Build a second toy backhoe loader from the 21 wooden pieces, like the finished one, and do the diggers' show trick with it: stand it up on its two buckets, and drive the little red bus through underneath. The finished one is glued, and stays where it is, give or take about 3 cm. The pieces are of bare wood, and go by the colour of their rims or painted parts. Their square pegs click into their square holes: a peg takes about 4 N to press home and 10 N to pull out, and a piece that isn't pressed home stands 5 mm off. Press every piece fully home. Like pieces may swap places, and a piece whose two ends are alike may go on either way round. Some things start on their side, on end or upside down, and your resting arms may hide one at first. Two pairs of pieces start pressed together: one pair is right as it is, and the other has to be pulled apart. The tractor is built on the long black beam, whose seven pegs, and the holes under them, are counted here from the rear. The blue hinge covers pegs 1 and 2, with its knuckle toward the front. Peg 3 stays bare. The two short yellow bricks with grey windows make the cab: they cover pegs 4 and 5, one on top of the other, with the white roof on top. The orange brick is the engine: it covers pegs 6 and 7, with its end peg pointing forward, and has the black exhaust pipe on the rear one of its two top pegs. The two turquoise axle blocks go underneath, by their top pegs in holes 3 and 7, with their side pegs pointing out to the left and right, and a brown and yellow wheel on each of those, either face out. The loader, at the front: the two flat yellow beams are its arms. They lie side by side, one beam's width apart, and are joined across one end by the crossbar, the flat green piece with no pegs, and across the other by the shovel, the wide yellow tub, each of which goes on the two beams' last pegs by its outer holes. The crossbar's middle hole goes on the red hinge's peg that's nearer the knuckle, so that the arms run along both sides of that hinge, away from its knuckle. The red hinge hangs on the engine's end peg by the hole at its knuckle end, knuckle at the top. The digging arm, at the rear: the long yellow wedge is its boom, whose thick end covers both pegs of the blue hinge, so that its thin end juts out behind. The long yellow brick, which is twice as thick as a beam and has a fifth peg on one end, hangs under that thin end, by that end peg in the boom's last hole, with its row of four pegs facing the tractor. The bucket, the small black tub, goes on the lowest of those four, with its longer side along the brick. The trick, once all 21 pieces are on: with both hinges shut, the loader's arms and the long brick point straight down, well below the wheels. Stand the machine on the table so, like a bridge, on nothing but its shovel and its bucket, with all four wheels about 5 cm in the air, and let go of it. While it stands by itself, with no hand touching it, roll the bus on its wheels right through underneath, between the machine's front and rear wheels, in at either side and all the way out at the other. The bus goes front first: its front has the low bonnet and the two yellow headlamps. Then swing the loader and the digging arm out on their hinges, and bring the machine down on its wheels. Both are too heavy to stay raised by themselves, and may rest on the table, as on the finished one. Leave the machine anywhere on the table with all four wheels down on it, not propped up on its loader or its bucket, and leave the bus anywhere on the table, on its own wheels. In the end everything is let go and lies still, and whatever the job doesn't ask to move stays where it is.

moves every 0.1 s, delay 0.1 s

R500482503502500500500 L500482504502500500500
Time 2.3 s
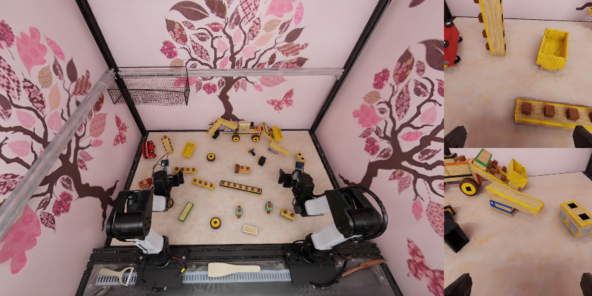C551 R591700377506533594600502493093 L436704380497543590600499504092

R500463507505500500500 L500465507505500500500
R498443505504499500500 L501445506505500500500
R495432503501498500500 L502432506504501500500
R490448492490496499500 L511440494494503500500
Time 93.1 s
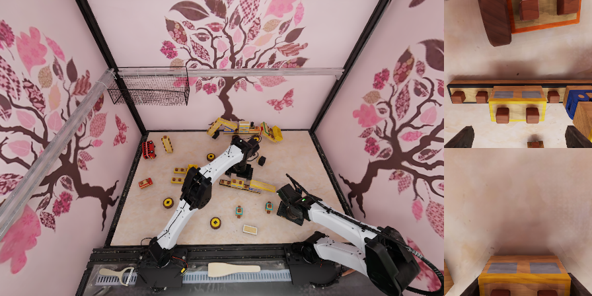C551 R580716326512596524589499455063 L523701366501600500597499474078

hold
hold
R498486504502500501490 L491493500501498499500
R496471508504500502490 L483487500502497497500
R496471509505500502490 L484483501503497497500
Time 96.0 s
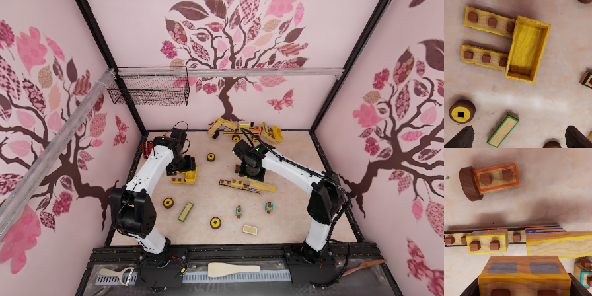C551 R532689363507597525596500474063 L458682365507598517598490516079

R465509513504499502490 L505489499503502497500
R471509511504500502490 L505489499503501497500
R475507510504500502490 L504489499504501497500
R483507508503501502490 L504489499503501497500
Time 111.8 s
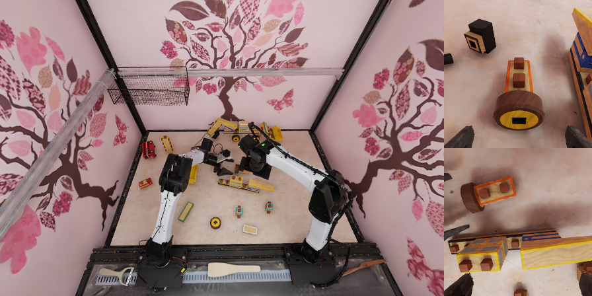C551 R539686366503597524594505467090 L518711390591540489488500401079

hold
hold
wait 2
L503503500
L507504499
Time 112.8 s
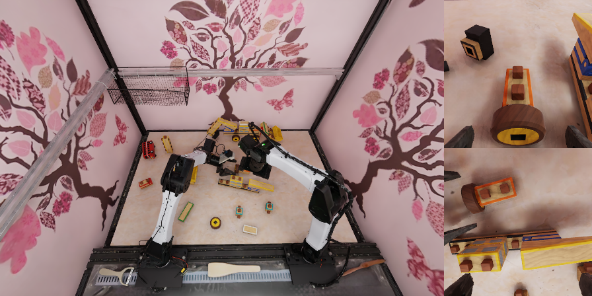C551 R539686366503597525594505466090 L522712389591539488487500401079

L505509500500498502500
L504509501500498503500
L504510500500498503500
L503511500500498503500
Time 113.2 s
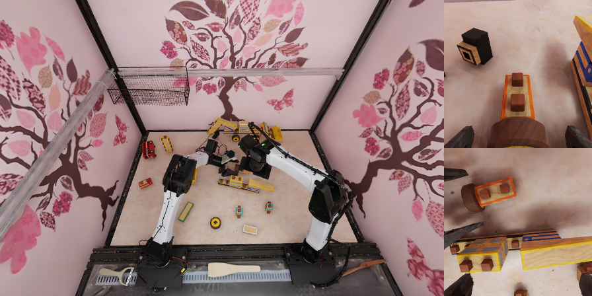C551 R539686366503597525594505466090 L525712389592538488487500401079

L502510501500498503500
L500509501501497503500
L498509502501497504500
L498509501501497504500
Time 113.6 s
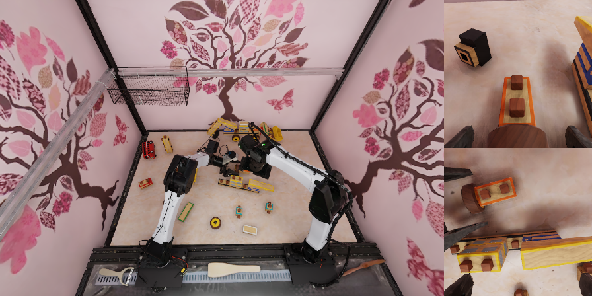C551 R539686366503597525594505466090 L526713389592538488487500401079

L498509501500498504500
L498509500500498504500
L498508500500498503500
L499507499500498503500
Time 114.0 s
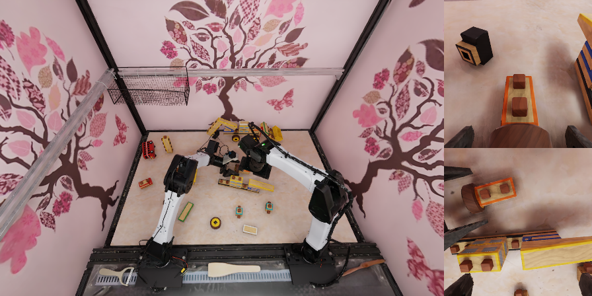C551 R539686366503597525594505466090 L526714389591539489488500401079

L500504499
L501500501501500500460
L501497502501500499460
L500497502501500499476
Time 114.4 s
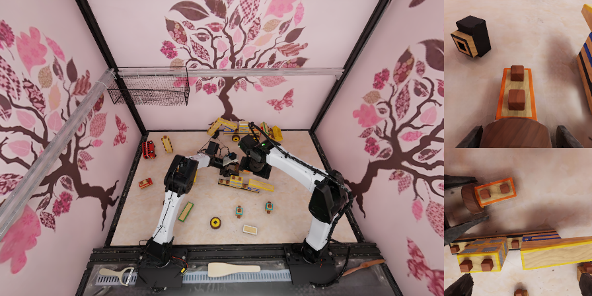C551 R539686366503597525594505466090 L526716388590541490489499401051

L500497501500500499487
L500497501500500499487
L500497501500500499487
L500497501
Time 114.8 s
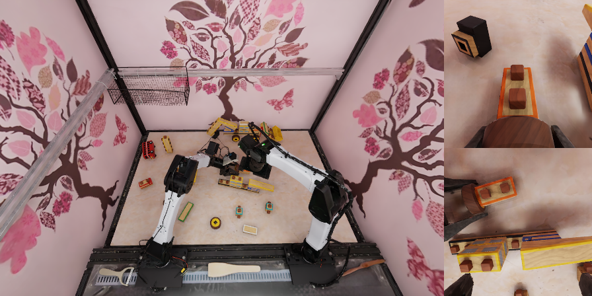C551 R539686366503597525594505466090 L526716388591541490489499401051

L500497501
L500497500
L500497500
L500497500
L500498500
L501498500
L501498499
L501498500
L500498500
L500498500
L500498500
L501498499
L502483502502501499490
L503469505504501498490
L503461507505500497490
R492489506502494505468 L500444506505500497490
R485478511504488511468 L495430505505499496490
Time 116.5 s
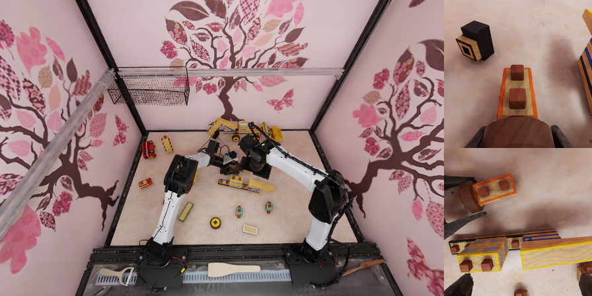C551 R538685366503597525594506467076 L526712389591541491490500401051

R481475512504483514483 L488427501502498496490
R480477509504480514500 L481432497500498495490
R481481504503481512500 L478447496497497496490
R481479502503480512500 L476456494495497496490
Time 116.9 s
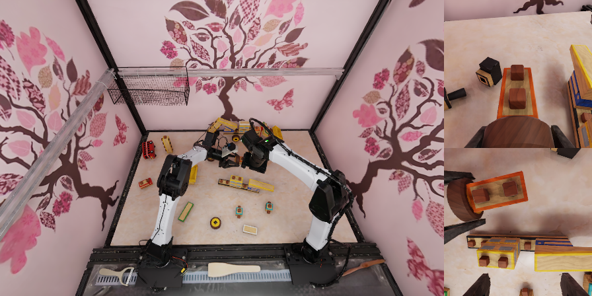C551 R535682370491596527597515479059 L523692390593537494492504400051

R482477502504480513500 L477459492494497497490
R483476502505480513500 L478458490495497496490
R485477500505480513500 L477454489496497496490
R485475498505479513500 L476452489496497495490
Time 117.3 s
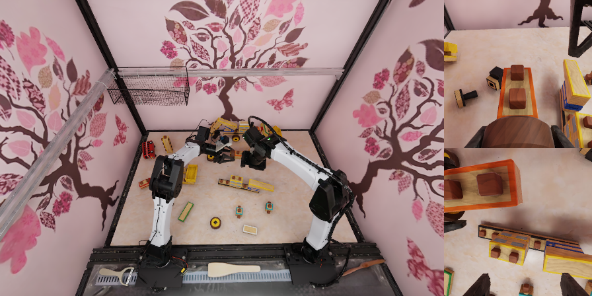C551 R532680371481595525597521494059 L516681390594533496496501400051

R486474497505479513500 L476454489496497495490
R486475495506479513500 L473458486495497494490
R486475494506478514500 L470461484494497494490
R487475494506479514500 L469464483494497494490
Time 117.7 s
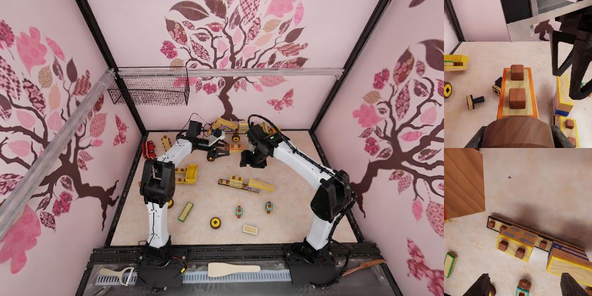C551 R530677371470593522595529510059 L508669388596528499500499400051

R488476492506478513500 L467466480494496493490
R489478491506478513500 L466470475493496492490
R489477489506478513500 L467472474493496492490
R490476488507478514500 L469475472495497492490
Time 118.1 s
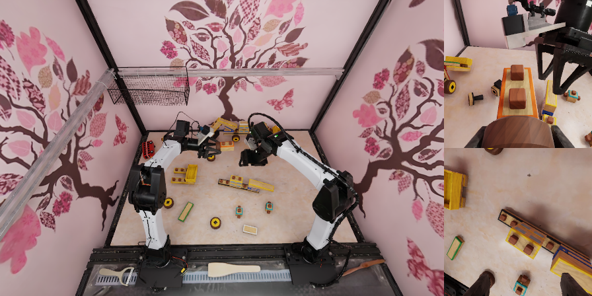C551 R529674370460590518590535526059 L497660383598522503505492400051

R490477486507478514500 L470479468495497491490
R491478485506478514500 L472484465494498491490
R492480482506478514500 L478490460493499492490
R493481481506478514500 L484495458493499493490
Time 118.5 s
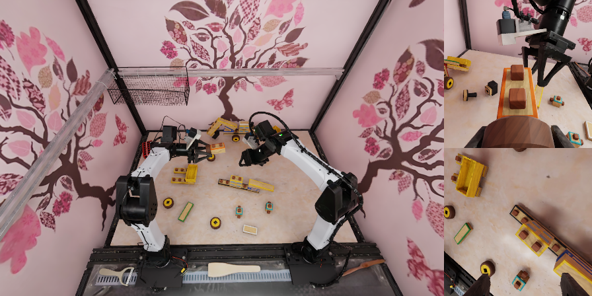C551 R528671369451586515582540540059 L489656375599516506509486401051

R494481479506478514500 L489501456492500494490
R493480478506478514500 L498507457492500495490
R494482476505478514500 L504510460492501496490
R495483474504478514500 L508514460491501497490
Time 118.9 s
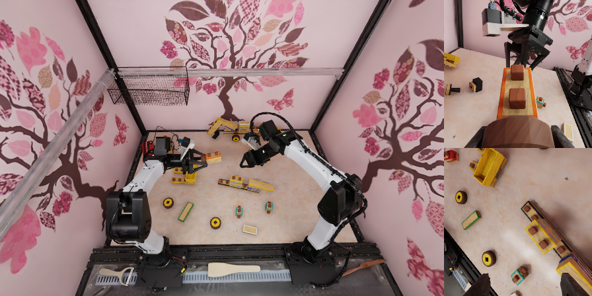C551 R528668365441580509570544556059 L486659360599510507509475404051

R497484471503478515500 L514512464492501498490
R498484468503478516500 L520511465492502499490
R499484467503479516500 L521511468492501500490
R499483465502479517500 L523510473492499501490
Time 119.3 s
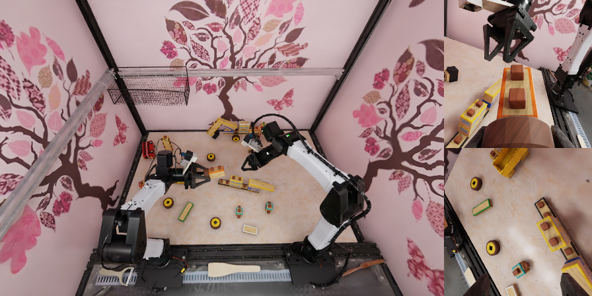C551 R528667360434575501556548568059 L491664345600508500503464407051

R499483464502479517500 L524511476491497503490
R499484463501480517500 L525511479491496503490
R500484460500481518500 L526508481490495503490
R501484458500481520500 L527507481490494503490
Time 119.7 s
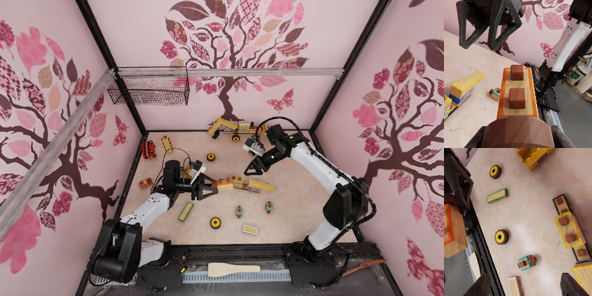C551 R529666355429570493542551575059 L498667335599509495500455411051

R502483459499482520500 L526505483490493502490
R502481454498482523500 L524500484491493502490
R502479451497482525500 L521497488491492501490
R502480456497486522500 L515496495494491501490
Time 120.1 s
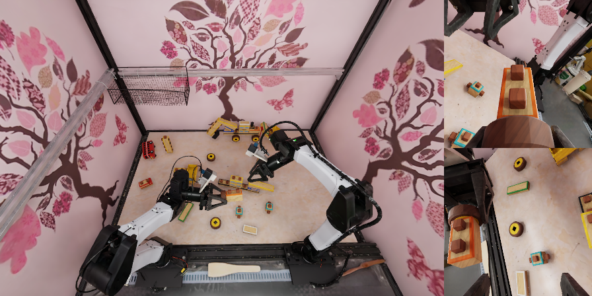C551 R531666346423560481524555580059 L507669325599511490498444417051

R501478460497489522500 L511497500496491501490
R500478464497491521500 L508499504497491501490
R500479466496492520500 L507500504498492501490
R500479470495494519500 L506500503498493501490
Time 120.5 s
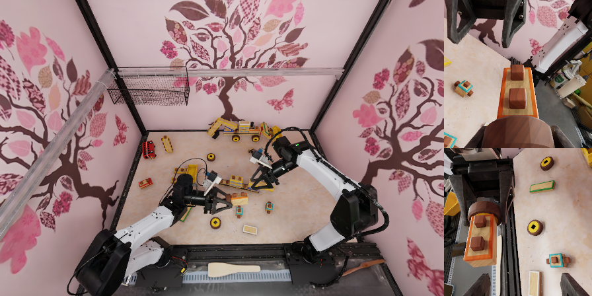C551 R532663336417549472506558581059 L511667321599512491500438421051

R500481475495496516500 L504500504500493500490
R497483479495497514500 L502501506501493500490
R494485481496498512500 L500501508502493500490
R492487482495498511500 L500500508502494500490
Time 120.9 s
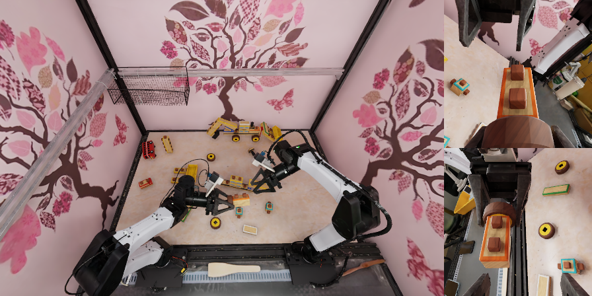C551 R532662333415543469500559581059 L512668320599512491501436423051

R491489483496499510500 L500499508503494500490
R489489483495499510500 L500499508503494500490
R491488485495499509500 L500500506503495500490
R494487488495499509500 L500501504502497500490
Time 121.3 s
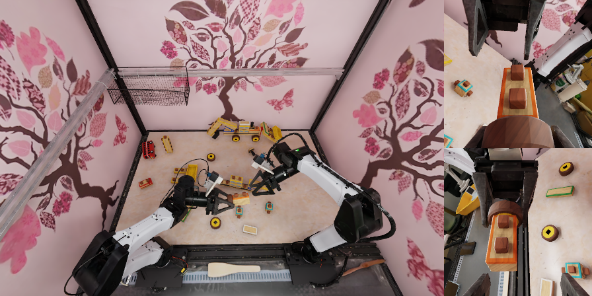C551 R531663331415541468498559581059 L512667321599512495504437422051

R496487490495499509500 L500501502
R496487489495499508500
R496488489495499508500
R497488489495499508500
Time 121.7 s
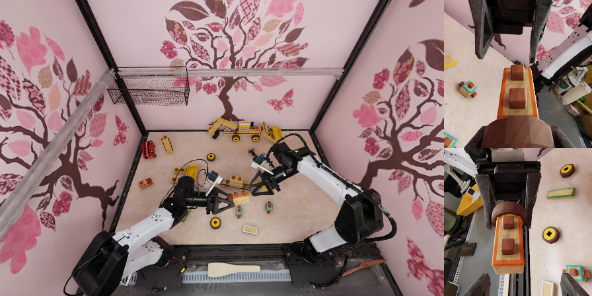C551 R530662331414540468498559581059 L512668322599512497505438422051

R497489490496499507500
R498490492497499506500
R498493495497499504500
R499496497
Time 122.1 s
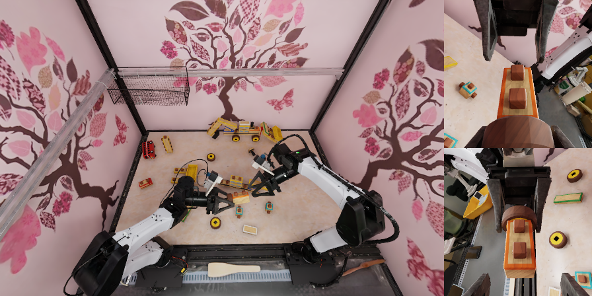C551 R530660329412535467494561579059 L512667322599512497505438422051

hold
hold
hold
R500502501
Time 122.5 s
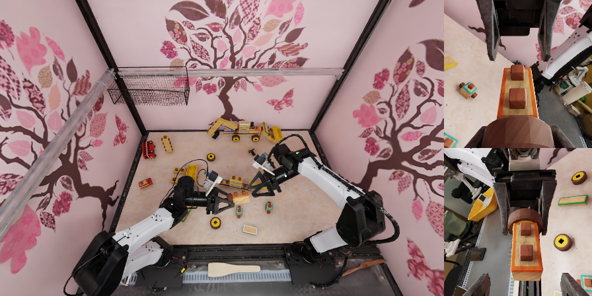C551 R530659328412533466493562578059 L512667322599512497505438422051

R500502501
R500502501
R500502501
R500502501
R500502501
R500502501
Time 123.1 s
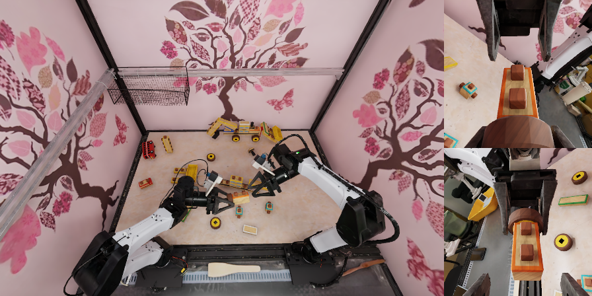C551 R530659328412533466493562578059 L512667322599512497505438421051

R497501499501500500500
R493501497502500500500
R486504494
R482505493
R485502497503502501500
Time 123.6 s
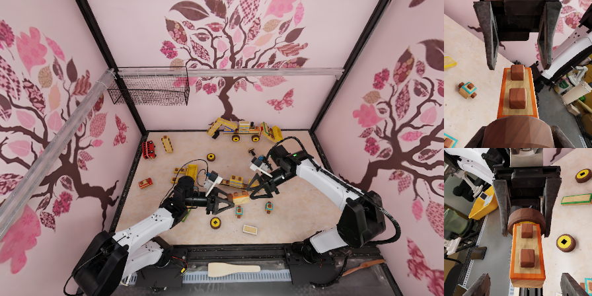C551 R526661325413532463491563577059 L512667322599512496505438421051

R486500502503503501500
R486501504503504500500
R486502502503503500500
R488501502504503500500
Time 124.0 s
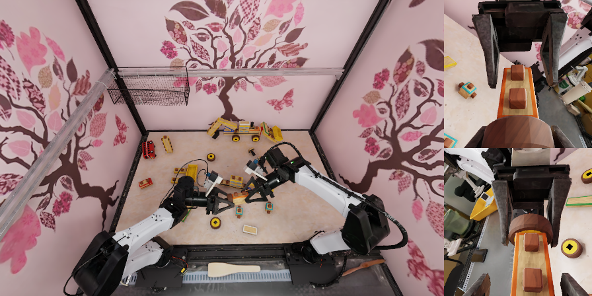C551 R522662323413531462490564576059 L512667322599512496505438421051

R492500505504504500500
R494501506504504499500
R494502506504504499500
R494502505504503499500
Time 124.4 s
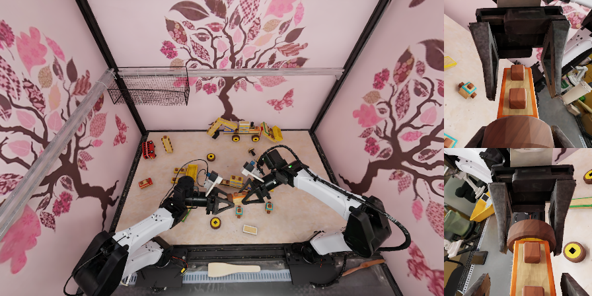C551 R519663323412531463490564576059 L512667322599512496505438421051

R495503505503503499500
R497502506503503499500
R498502506503503499500
R498502506504503499500
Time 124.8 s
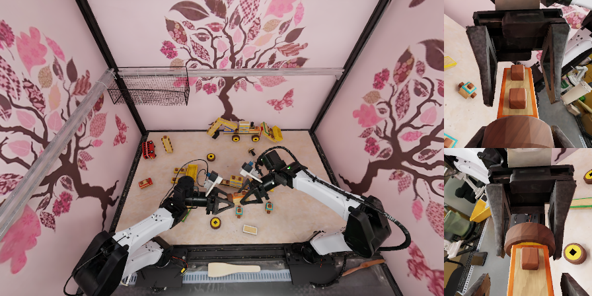C551 R518664323412531463490564576059 L512667322599512496505438422051

R498502505504503499500
R498502505504503498500
R498501505504503499500
R498500504503502499500
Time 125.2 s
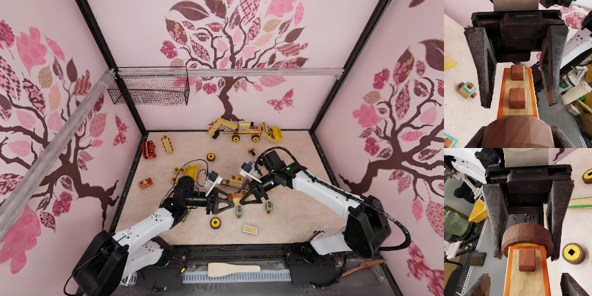C551 R518665323412532464492564577059 L512667322599512496505438422051

R499499503503502500500
R499498501
R500498500501500500460
R500499500500500500460
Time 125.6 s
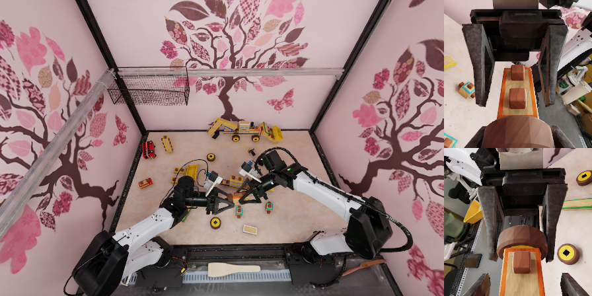C551 R518664324412533467493561579041 L512667322599512496505438422051

R500500500500500500477
R500500500499500500487
R500500500499500500487
R500500500500500500487
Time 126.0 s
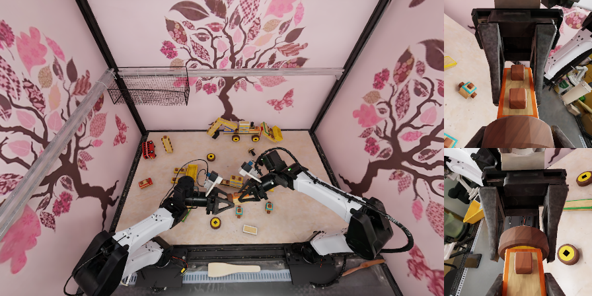C551 R518664324412533466494562578031 L512668322599512496505438422051

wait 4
R504502502499502498490 L498502500499500500490
R508503504498504496490 L496504499498500501490
R511506504497505494490 L494508497496501502490
R514508504495506493490 L493512495494501503490
R516508504495508493490 L493514494493501502490
R517507504495509494490 L492516493492500502490
R515505507496507495490 L494509496494502501490
R505498509499501498490 L498496499498504499490
R500498505499499497490 L499490502500503500490
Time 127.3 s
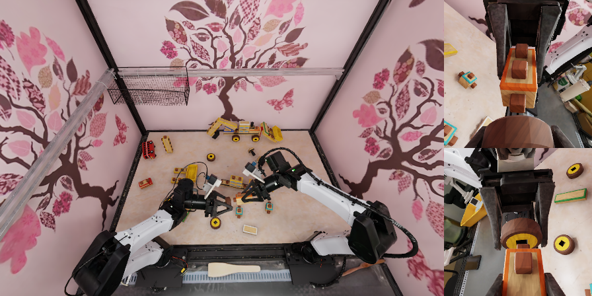C551 R522666324412537470502565576031 L511672320599514494505434425051

R499498504500498497490 L499490503500502501490
R502500500501500497490 L499493501500500502490
R503501498501501497490 L499497500499499502490
R503502498 L498499499499498502490
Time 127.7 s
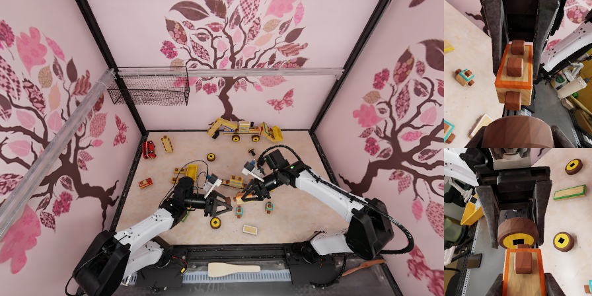C551 R521667325413540470504566575031 L510672319598515492505433426051

R503501499500503500490 L499500501499497501490
R503502499499503502490 L500501503499496500490
R499501499499500503490 L500500505500496499490
R495498501501497503490 L501498506501497499490
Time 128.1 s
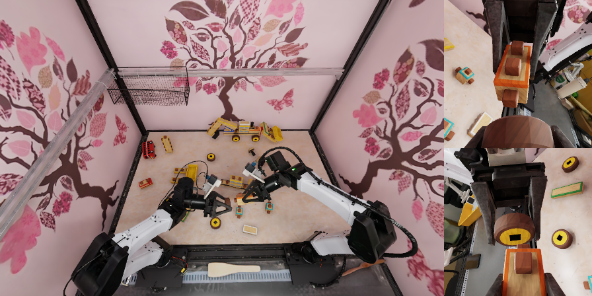C551 R522668324413540471506566575031 L510672319598516493505432426051

R495496501501497503490 L501496507
R496496501501497503490 L501497506
R496494501501497504490 L501498506
R496493501502497504490 L500497506
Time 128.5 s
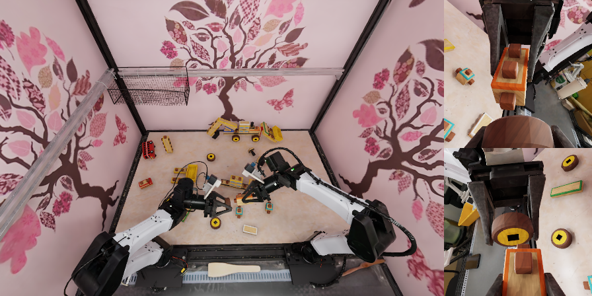C551 R522668325413540471506566575031 L510672319599515493505433426051

R497493501501497504490 L500497506
R497493500501497504490 L500497505
R497493500501498503490 L501497505
R498495498 L501497504
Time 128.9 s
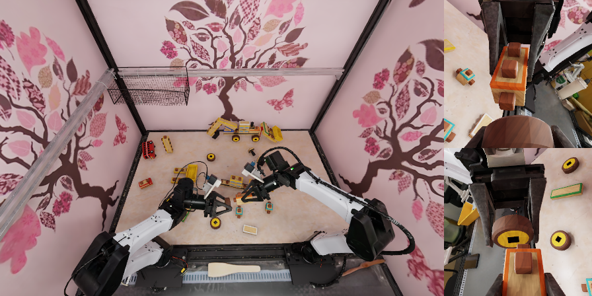C551 R521668325413539471504565576031 L510672320599515494505433426051

R499497498 L501497504
R500498499 L501497503
L501497502
L501497501
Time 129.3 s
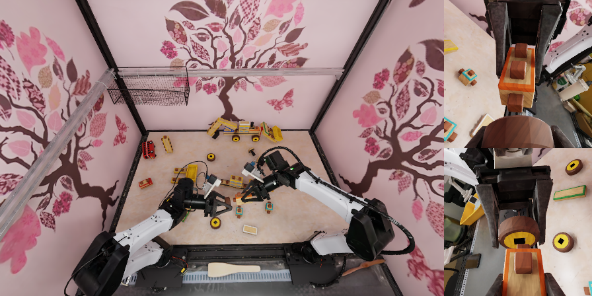C551 R521667325413538470502565576031 L510672320599515495507433426051

L500497501
L500498500
hold
hold
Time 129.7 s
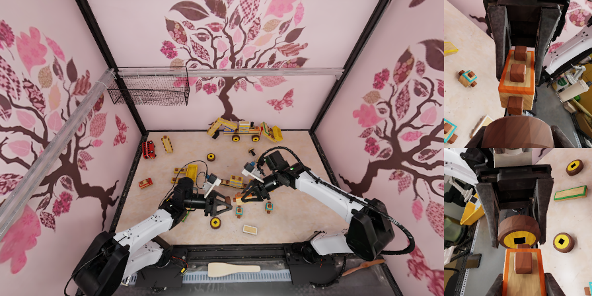C551 R521667325413538470502565576031 L510672320599515495506433426051

hold
R508502505501501501490 L492497503501498500490
R516505509503502502490 L485496507502496499490
R525511517506504503490 L477496516502491499490
R531518521508506503490 L474500521501489500490
R529521518508505502490 L476505519499490501490
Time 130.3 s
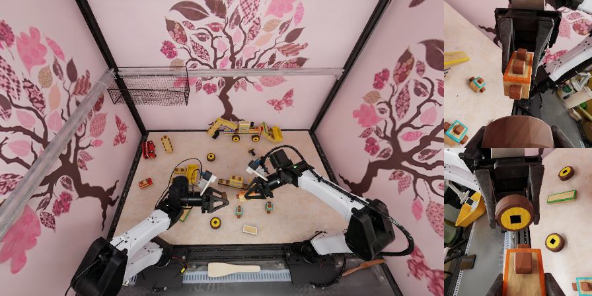C551 R527667331410537477504559580031 L505669327599513506513435425051

R530526516508505502490 L477510518497491501490
R530525517508505502490 L477510518497491501490
R533525520509505502490 L475511520497490501490
R534524520510505502490 L478511518497491501490
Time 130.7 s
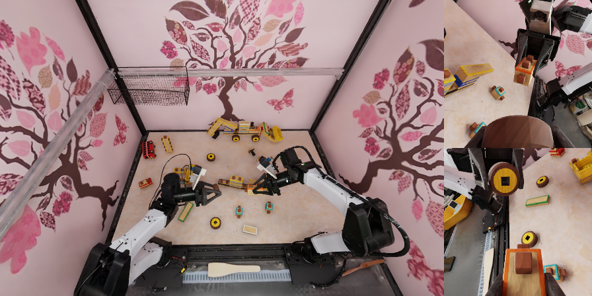C551 R537673339408537489510550586031 L497669336597513521524435428051

R534524519510505502490 L481510515497492501490
R533522518510505502490 L484508512498493501490
R532521518510505501490 L486507510499495501490
R532519519511505501490 L488507509498495501490
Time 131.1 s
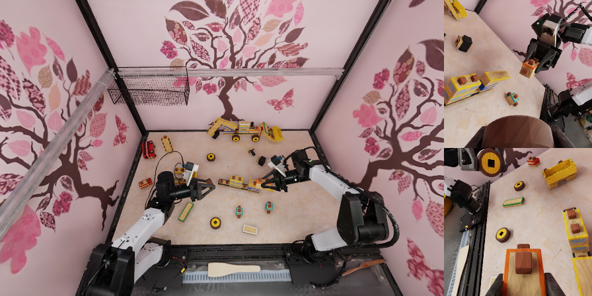C551 R548678348407537501516538591031 L491670342594514530532434432051

R532517521512506501490 L490507508499496501490
R522512513508504501490 L494505504
R521512514508504501490 L496504502
R524514517509504500490 L498503500
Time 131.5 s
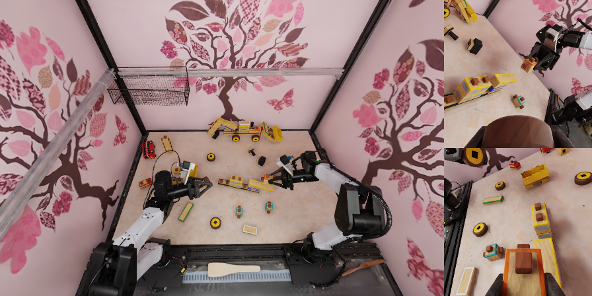C551 R557682354407536511522527594031 L489671344593515534534433434051

R531518523510507500490 L499503499
R533522524511507500490 L499503499
R531524523511507499490 L499503499
R529525521510506499490 L499503499
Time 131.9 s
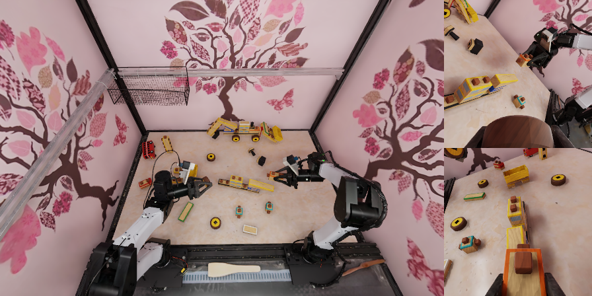C551 R567688362409536523530516594031 L488671344593515534535433434051

R527529520510506499490 L500503499
R526532518509506499490 L500502498
R524534517509506499490 L500502498
R520537513507505499490 L500502498
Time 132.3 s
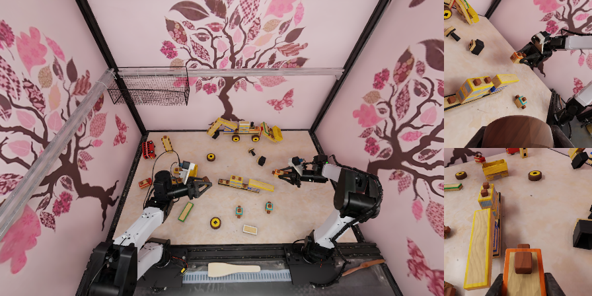C551 R576696370412535533537505593031 L488671344593515534535434434051

R516537509505504499490 L500502498
R512534506504503500490 L500502498
R509529502502503500490 L500502498
R506526499 L500502498
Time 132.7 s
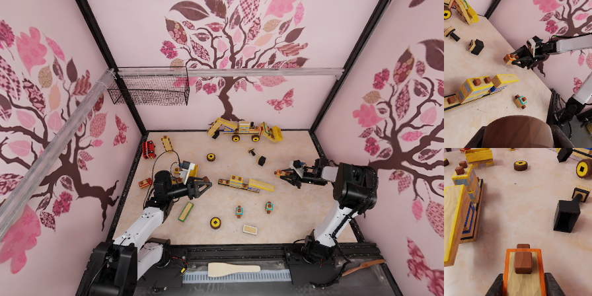C551 R580705373414534538540499592031 L488671344593515534535434433051

R503523496 L500502499
R501519494 L500502499
R500517493497501502490 L500502499
R500516492497501502490 L500502499
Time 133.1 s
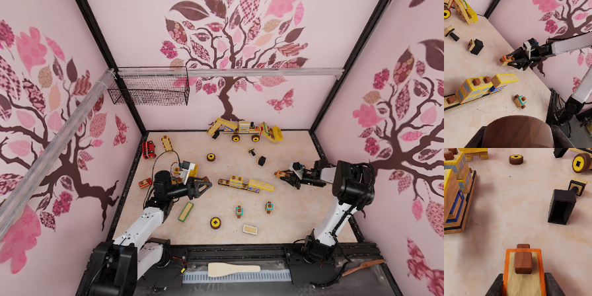C551 R582709375415534539540495591031 L488671344593515534535434433051

R500518491496501502490
R499517490495501503490
R499516489495501503490
R499516489495501502490
